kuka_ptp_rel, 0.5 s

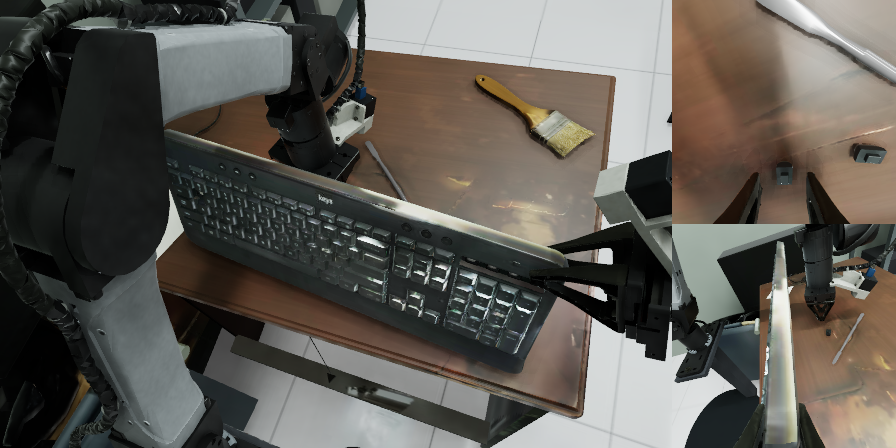R joints 6 86 48 -32 -69 -55, 260 -44 169, 2 94 -33, 97 -10 -23, 23. L joints 1 115 77 -51 0 18, 364 234 24, 1 0 -100, -30 -96 0, 34. Camera 72 9 570, 39 31 -87, 35 -92 -17

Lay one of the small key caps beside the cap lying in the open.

R: GRIP(12.2)
L: PTP_REL {A1 -0.05, A2 0.14, A3 -0.15, A4 0.32, A5 0.00, A6 -0.03}
L: GRIP(33.8)
